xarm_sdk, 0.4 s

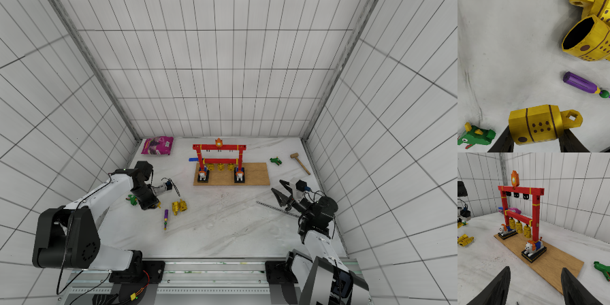R 277 -265 185, 74 67 -3, 67 -74 0, 54. L 253 302 60, 0 2 -100, -82 -58 -1, 47. Camera -47 -62 794, 64 1 -77, 0 -100 -1
right.set_servo_cartesian([277.1, -264.7, 185.1, -176.3, -88.1, 38.3])
right.set_gripper_position(496)
left.set_servo_cartesian([252.9, 301.7, 59.9, -179.6, 0.8, -54.6])
left.set_gripper_position(439)

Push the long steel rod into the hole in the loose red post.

right.set_servo_cartesian([277.2, -264.8, 185.2, -176.2, -88.1, 38.2])
right.set_gripper_position(501)
left.set_servo_cartesian([244.5, 261.3, 57.6, -181.7, 0.7, -46.8])
left.set_gripper_position(280)
